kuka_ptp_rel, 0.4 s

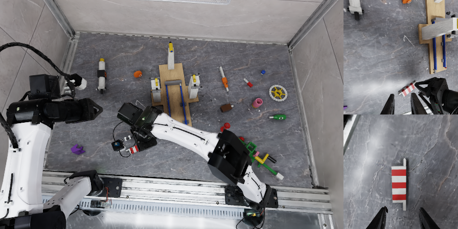R joints 64 129 108 -59 -12 -55, 178 142 57, -13 25 -96, 87 49 1, 45. L joints 12 66 63 -67 25 -2, 251 286 197, 39 -35 -85, 8 -91 41, 22. Camera 23 20 829, 34 1 -94, 6 -100 1

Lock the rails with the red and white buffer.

R: PTP_REL {A1 0.49, A2 1.34, A3 -1.26, A4 2.78, A5 0.18, A6 0.42}
R: GRIP(46.1)
L: GRIP(20.4)
